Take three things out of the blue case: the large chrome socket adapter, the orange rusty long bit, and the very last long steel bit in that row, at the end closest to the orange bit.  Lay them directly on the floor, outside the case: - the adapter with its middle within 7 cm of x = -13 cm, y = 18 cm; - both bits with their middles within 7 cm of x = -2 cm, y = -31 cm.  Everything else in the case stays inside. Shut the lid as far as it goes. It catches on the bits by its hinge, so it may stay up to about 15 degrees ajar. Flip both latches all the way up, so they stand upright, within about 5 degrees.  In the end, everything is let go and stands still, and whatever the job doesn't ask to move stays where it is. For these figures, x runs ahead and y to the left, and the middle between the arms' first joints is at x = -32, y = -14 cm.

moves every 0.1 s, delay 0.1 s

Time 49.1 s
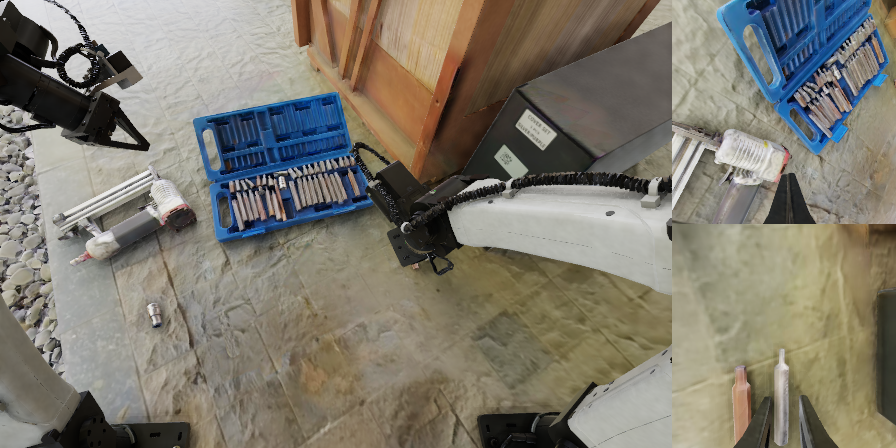C560 R541637324525590537589464527020 L419602351555582515580453463000

R486464497500500506481 L503508537495485482500
R482472491498500508481 L502510539495484482500
R482479488497500508495 L502509538496485483500
R472484485497500511500 L502512540496484483500
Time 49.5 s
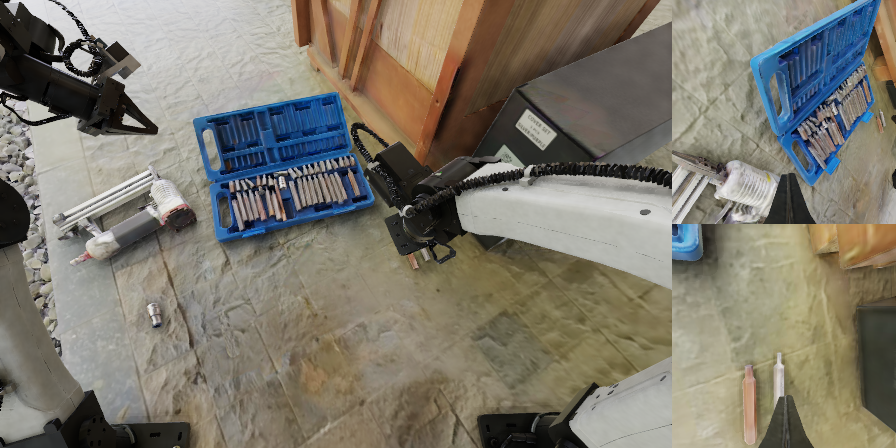C560 R538630326521590538590467527000 L418604362562575522578442476000

R464486484497501514500 L501513543496484482500
R462487486497502515500 L501512543498485483500
R459489486497502517500 L503520540498487484500
R459492486496503517500 L505527532497488485500
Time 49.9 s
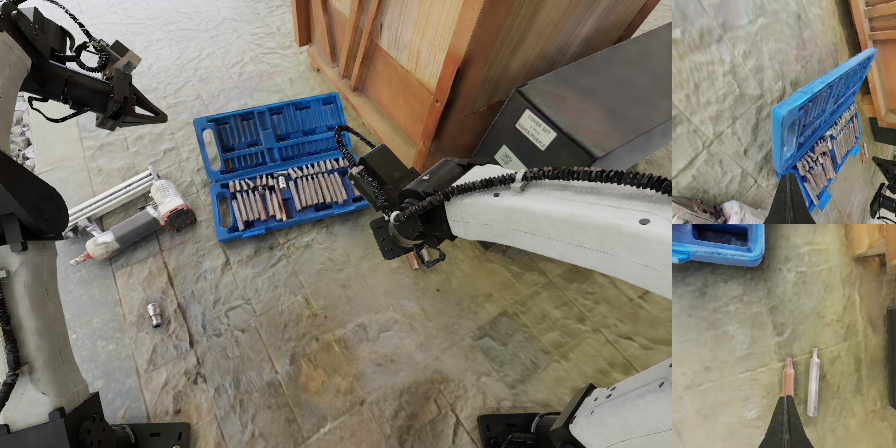C560 R529629323512592537593476529000 L418609374567568530573432489000

R460495486496502516500 L506526532499490488500
R464494489496502514500 L507527527501493490500
R470496492497502513500 L507521524504496493500
R473496495498502511500 L508522518504498495500
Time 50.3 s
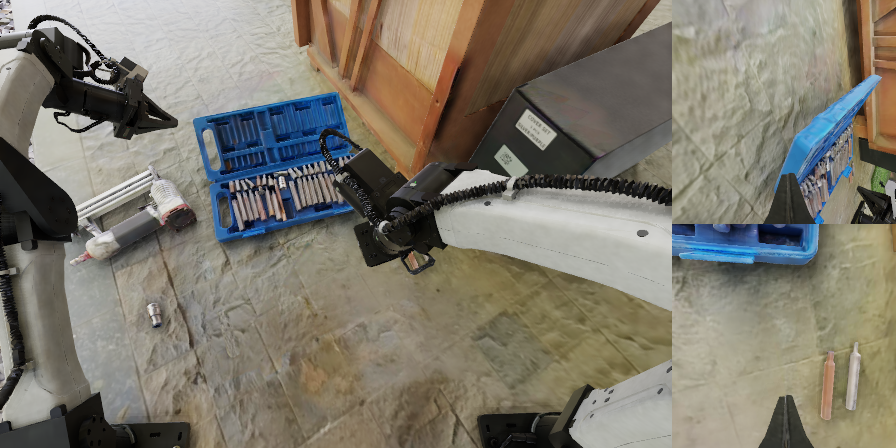C560 R520629318503594533595487529000 L418618380570564533567426501000

R476497496498502510500 L508514516505499496500
R477497497498502509500 L509509515506500497500
R479496498499502508500 L510501514507501497500
R480495499499501508500 L511500512506501497500
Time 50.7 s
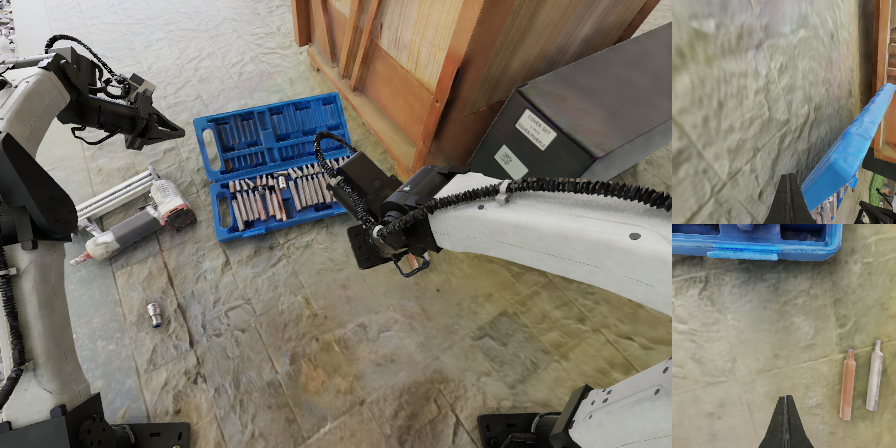C560 R517630317499595532595491529000 L417625382570563535566425504000

R480494500500501508500 L513501510505502497500
R480494500500501508500 L513503508505502497500
R480495500500501508500 L513503508505502497500
R482495500500501507500 L512501507504502497500
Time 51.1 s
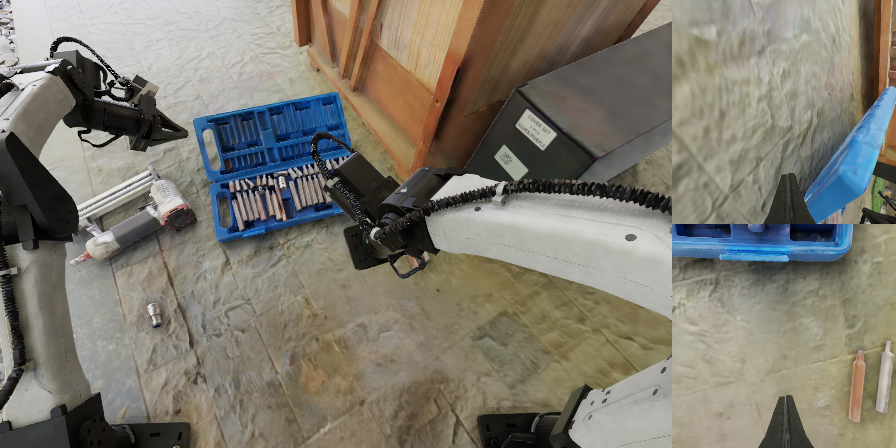C560 R515630317497595531596494528000 L418628383570562535565424504000

R484494500500501506500 L510492509506502498500
R485494500499501506500 L509489509507502498500
R486494500499500506500 L509489509506502498500
R486494500499500505500 L510490508506502498500
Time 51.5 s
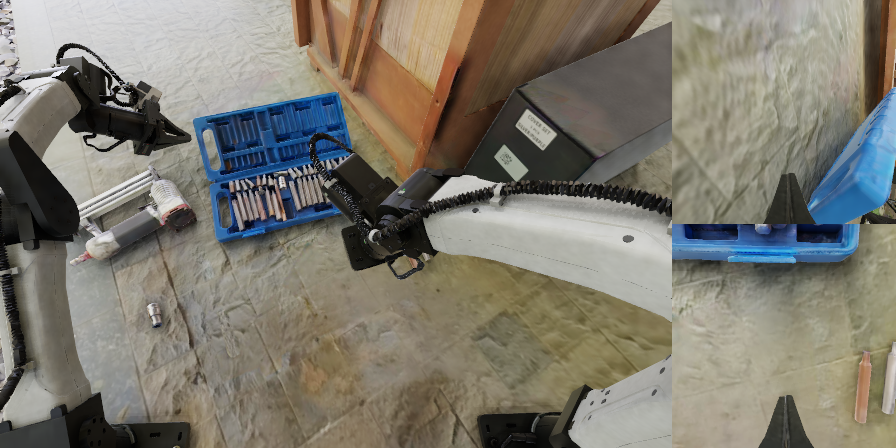C560 R514630316495595531596495528000 L418630383570562535565424505000

R489496500500500504500 L510490507505502498500
R493497500 L509491506505502498500
R498500499 L506492504503502499500
R500500500 L502494503
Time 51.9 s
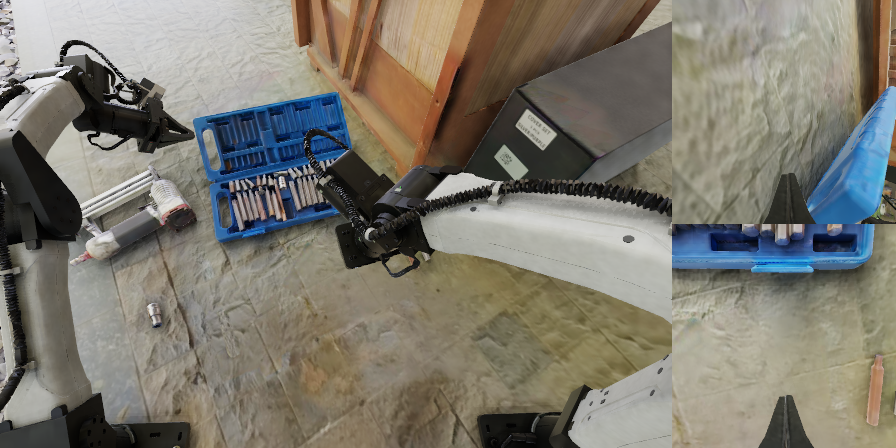C560 R511629316492595531596499528000 L421629384571560536564423501000

L499495502
hold
L499504497
L499504497
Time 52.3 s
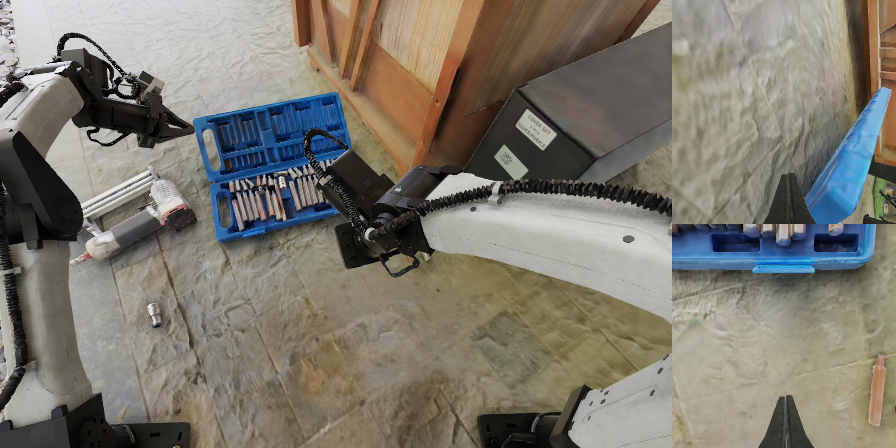C560 R511629316491595531596500528000 L421626386572559537564423499000

L504508500
L509513502
L518519506
L525526508
L524519505499499499500
L518510502
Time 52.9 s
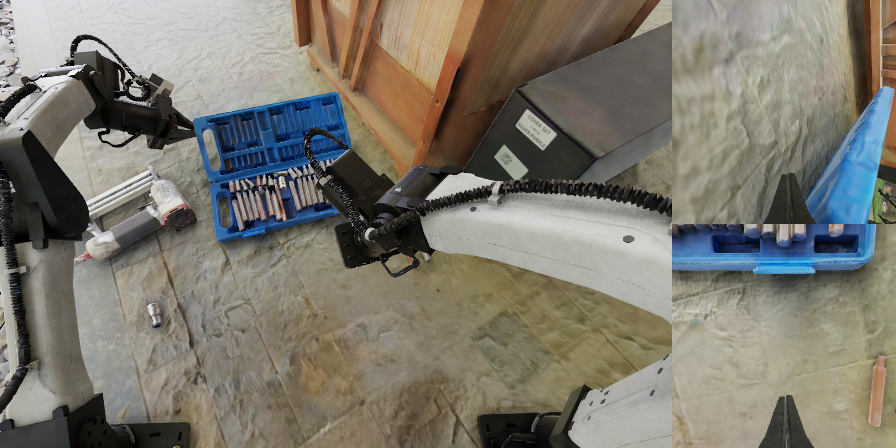C560 R511629316491595531596500528000 L426629386573559536563423498000

L510490496499498499500
L507463494502499498500
L508442489503499498500
L512432481500499497500
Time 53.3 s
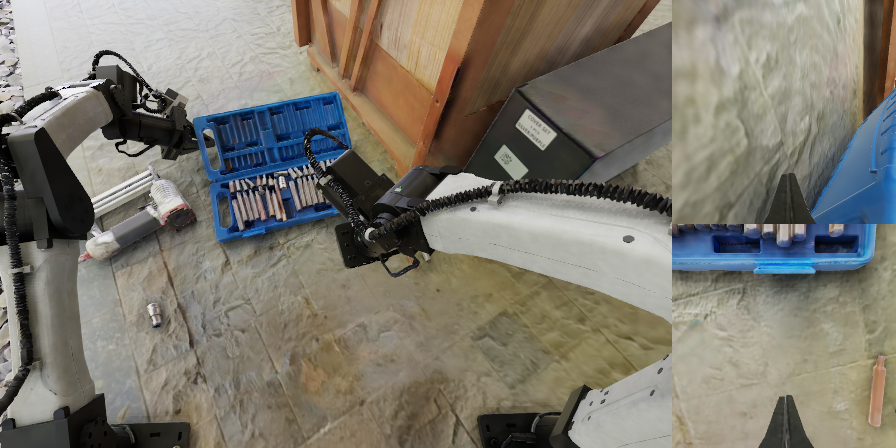C560 R511629316491595531596500528000 L430633384573560533562422503000

L519429471496499497500
L525431464492500496500
L532444458489500497500
L538457455487501498500
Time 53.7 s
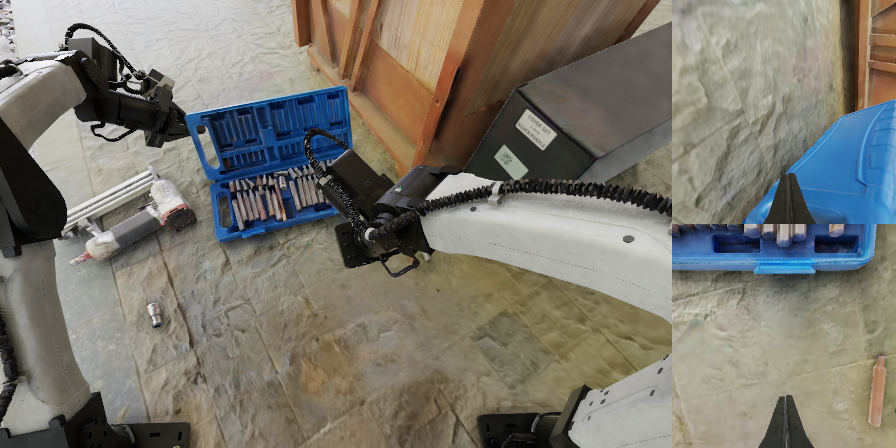C560 R511629316491595531596500528000 L431617378572561533563422507000

L538469457487502498500
L541476458489502500500
L544482456489502503500
L537488458489501505500
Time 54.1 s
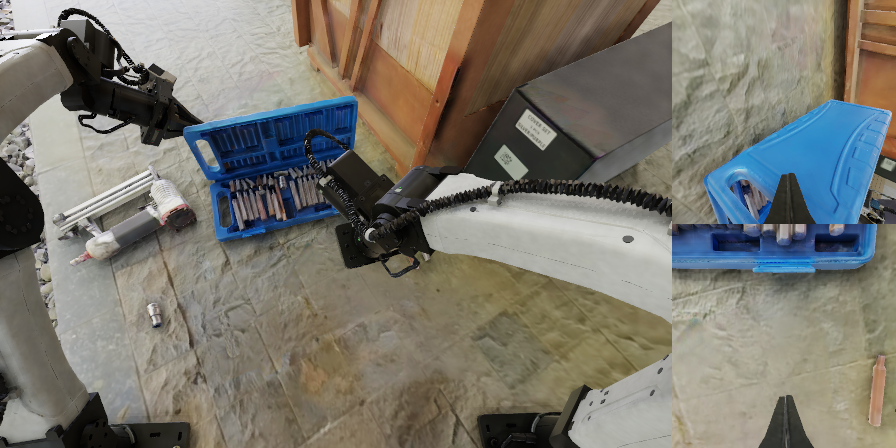C560 R511629316491595531596500528000 L439609367572564527563423514000

L530495461492499510500
L524503462493497514500
L519506465495496515500
L520509471499496518500
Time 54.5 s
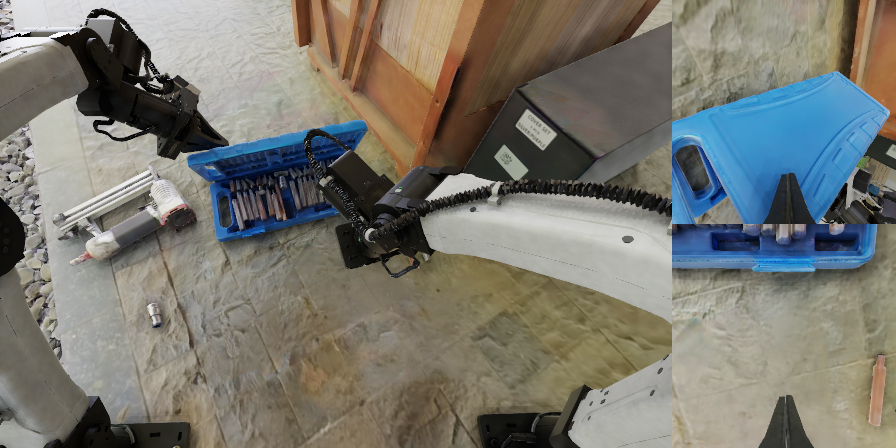C560 R511629316492595531596500528000 L451607354568571518568429519000

L520512474502496521500
L515514477502495520500
L515519480503495522500
L512523484504493523500
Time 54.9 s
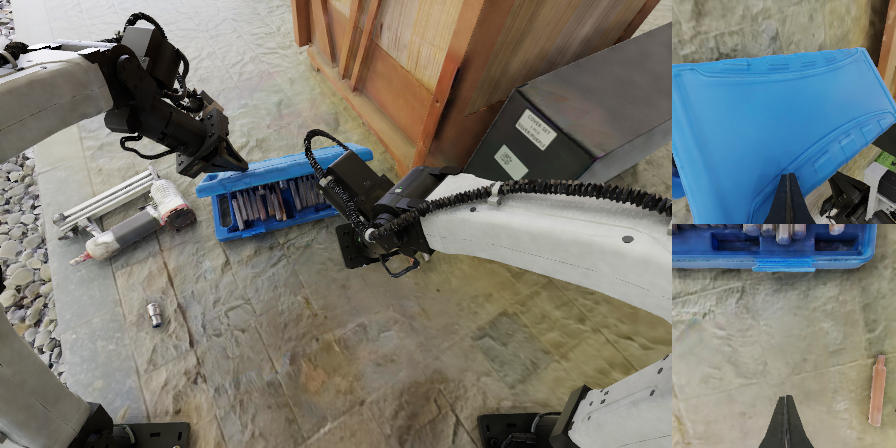C560 R511629316492595531596500528000 L461610344556581516579441519000

L508524488504493523500
L505521492504493521500
L498520496505493515500
L493521496505493511500
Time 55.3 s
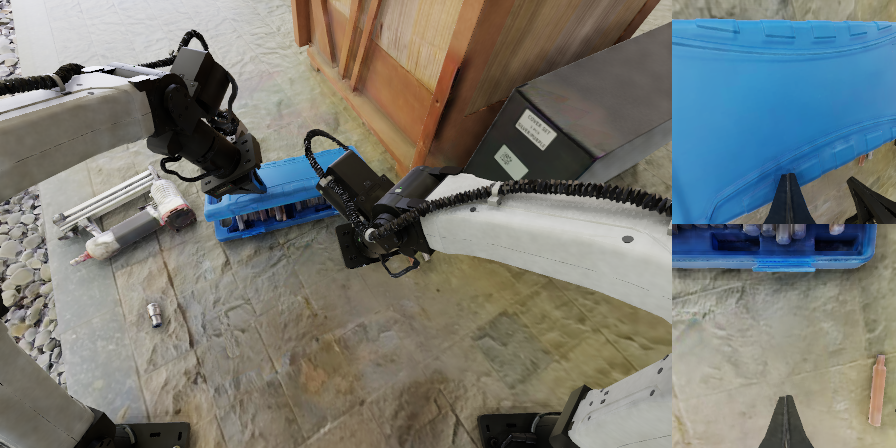C560 R511629316492595531596500528000 L468617338541590516588457519000

L491524495505494507500
L492523495504495506500
L491522496502495506500
L492525495501496507500
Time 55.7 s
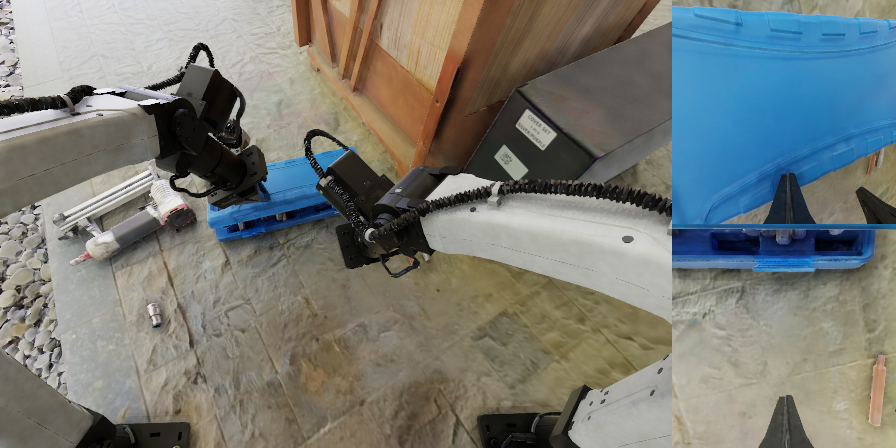C560 R511629316492595531596500528000 L468620336540589521588457519000

L492529494500496508500
L492531494499497508500
L492533494498497508500
L492535493497497508500
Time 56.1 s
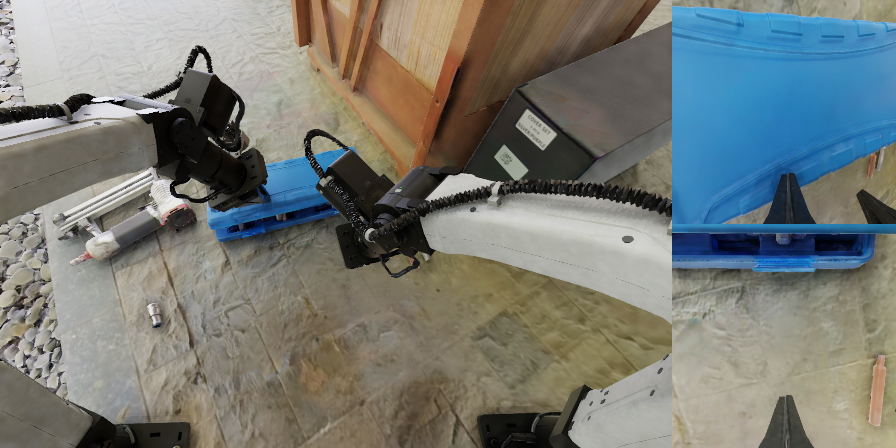C560 R511629316492595531596500528000 L468620336540589523588456519000

L492537493497497508500
L492539493497497508500
L492540493496497508500
L492539493496497509500
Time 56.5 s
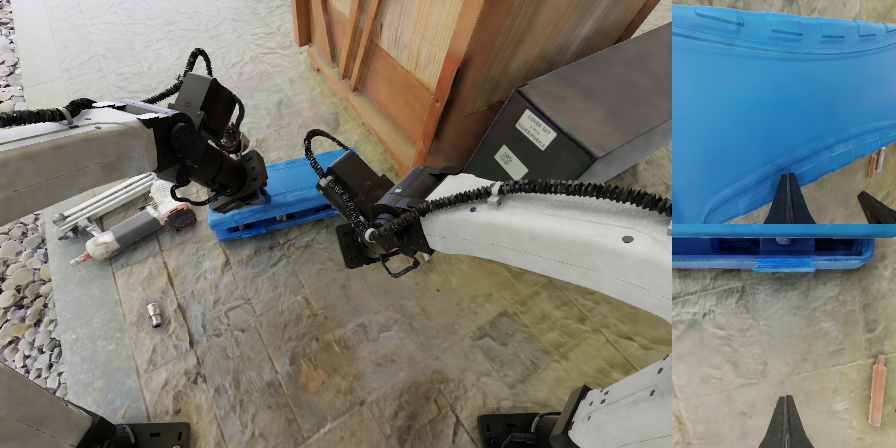C560 R511629316492595531596500528000 L468621336540588524587455518000

L491538493496497509500
L491538493495498509500
L491538492495498509500
L491538492495498509500
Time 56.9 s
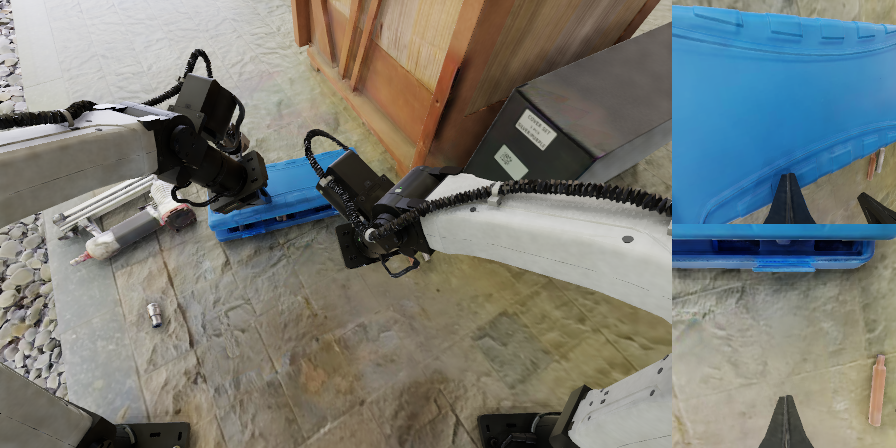C560 R511629316492595531596499528000 L469621336541588525587455518000

L491538492495498509500
L491538492495498509500
L491538492495497509500
L490532492496497510500
L490527492496497512500
L489514492498496515500
L487501492499495517500
L486491489500495519500
L484482486501494518500
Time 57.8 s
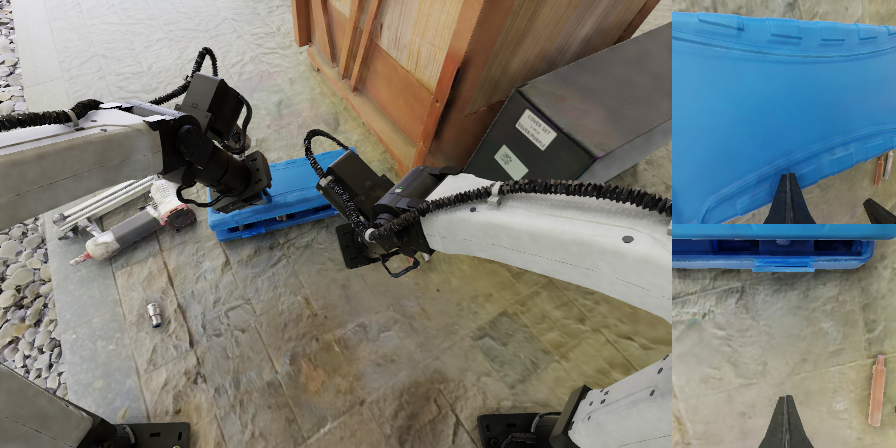C560 R511629316492595531596499528000 L469621336534590527590460518000

L482485476503494518500
L481487470506493518500
R498502505 L480496463508493517500
R497504510 L479507459507492518500
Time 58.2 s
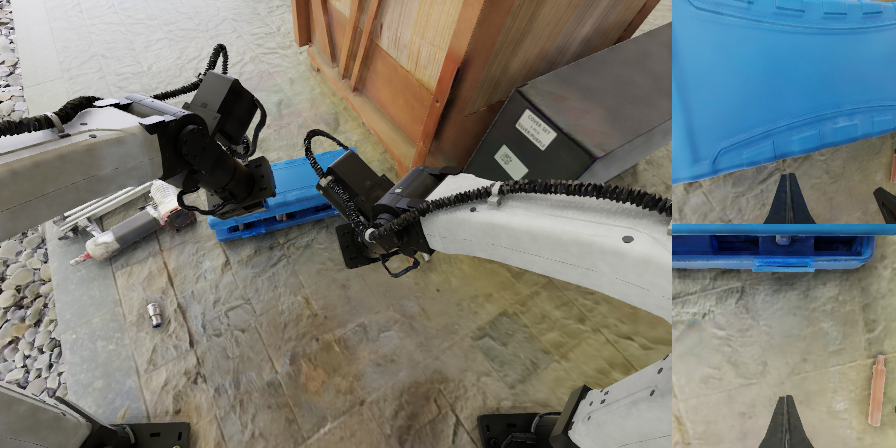C560 R511629316492595531596499528000 L469617328523593528594472518000

R496504510 L479510471505492515500
R492508520 L481516485507492512500
R488513531 L481523493508492510500
R485517538 L483534499507493508500
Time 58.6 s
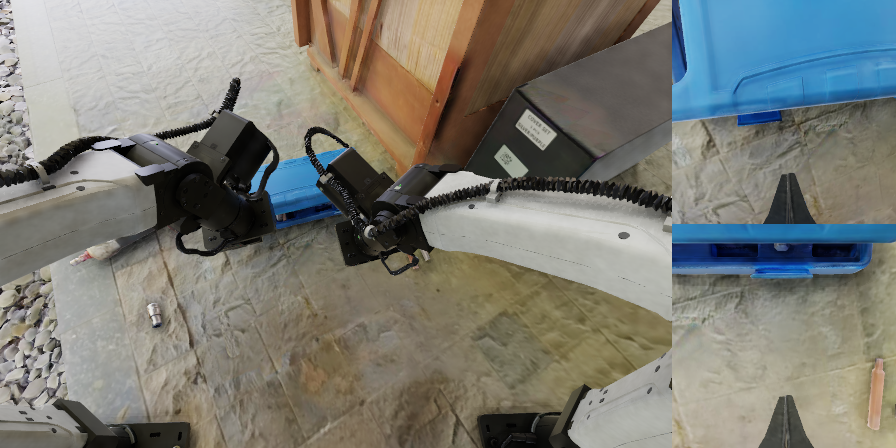C560 R510629319492594532596499527000 L466621316512595528596482519000

R486518536 L488534508508494506500
R488514526 L492523516509495504500
R489511520 L493522517508496504500
R489510517 L492522514507496504500
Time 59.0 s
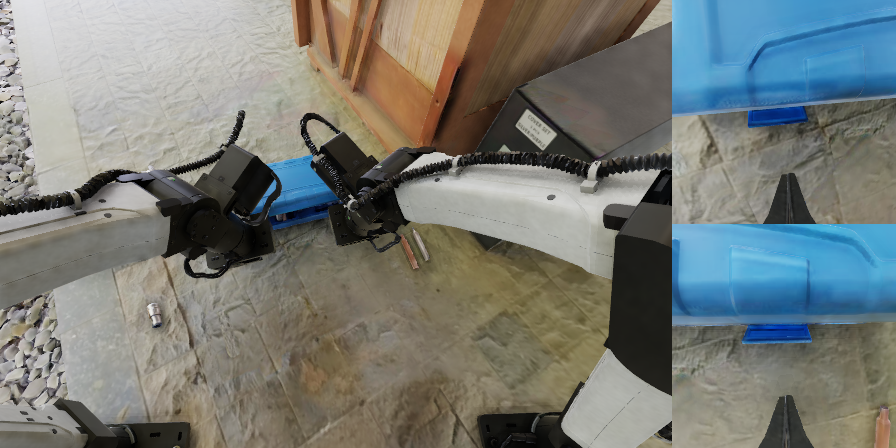C560 R508633328493594532597498526000 L465630315509595530597484521000

R490509516498498501500 L489517515506496504500
R491508515498498501500 L487512517505496505500
R491506514497498501500 L486505520505496505500
R491505513497498501500 L485502521504496505500
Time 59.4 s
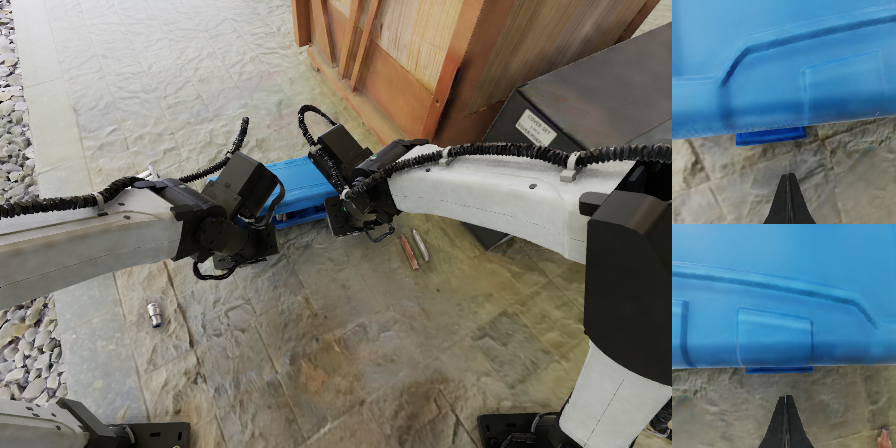C560 R506633333492594534597499526000 L465634316509595531596484521000

R493507509496498500500 L487500521505497505500
R496509505495498499500 L489498520505498505500
R497511503494498499500 L489500517504499505500
R498512503494498498500 L488500517504498505500
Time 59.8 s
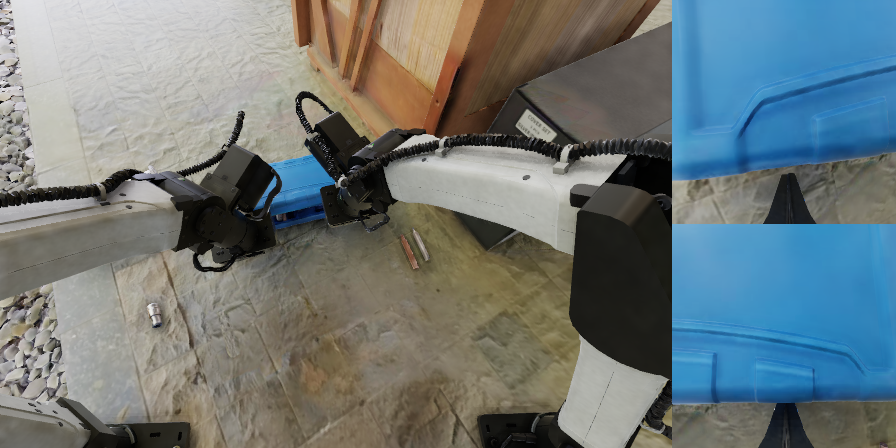C560 R504631337491593536597500526000 L464633320509594532596483522000

R498512502494498498500 L487501517503498505500
R498513502493498498500 L488501515503498505500
R499514501493498498500 L489502514503499505500
R499514501493498498500 L488502513503499505500
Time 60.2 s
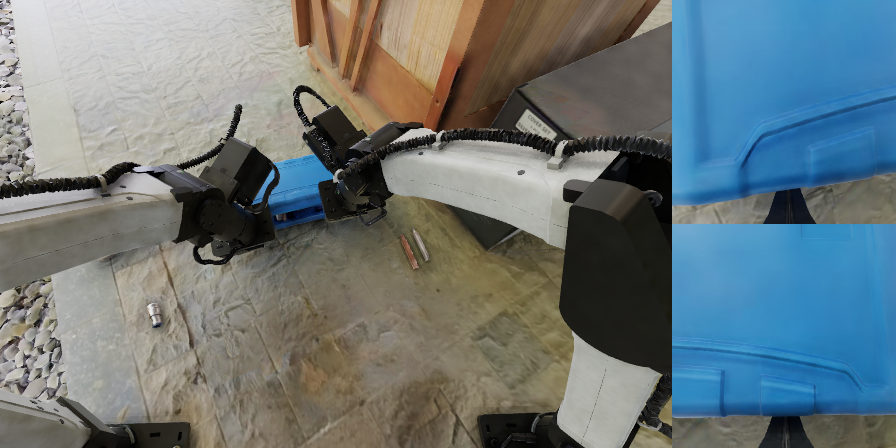C560 R503630339491593536597500526000 L464633322509594533596483522000

R499514501494498499500 L488502512503498505500
R499514501495498499500 L489502510503498505500
R499514501496498499500 L490503509502498505500
R499514501496499499500 L490503509502498505500
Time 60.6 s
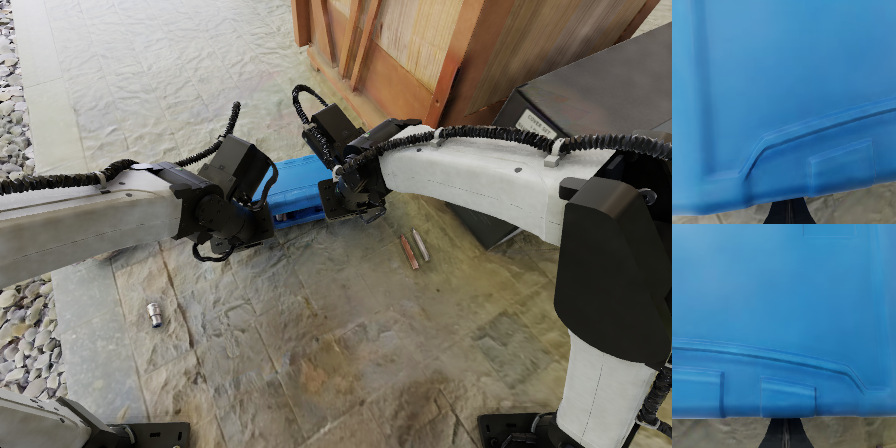C560 R503631339491593535596499527000 L463633323509594533596483522000

R499514501496499499500 L490503509502498505500
R499514501496499499500 L490502507503498505500
R499514501496499500500 L492501506503499504500
R499513501497499500500 L495500504502499502500
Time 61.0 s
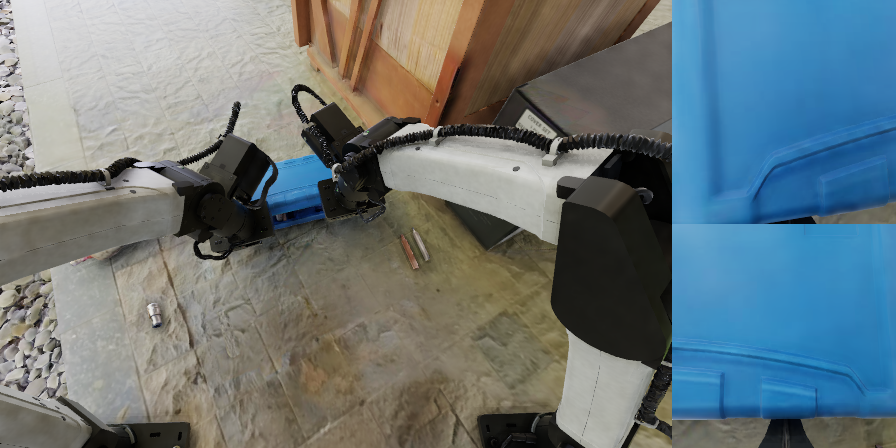C560 R503631339492594533596499527000 L462633324507594533596485522000

R499513501 L495500504502499502500
R499513502 L495500504502499502500
R499513502 L495499504502498502500
R499513501 L495499504502498502500
R499513502 L495500504502498502500
R499506501 L498498497502498502500
R499499501 L499497490502498502500
R499494500 L500490484502498502500
